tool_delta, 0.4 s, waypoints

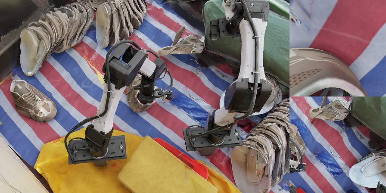R 292 772 735, -8 88 48, 99 2 12, 92. L 17 1169 688, -2 100 -1, -15 -1 -99, 12. Camera 1232, 1 85 52, 100 -1 0

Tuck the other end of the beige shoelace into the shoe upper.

R500500500 L490487429505505459499
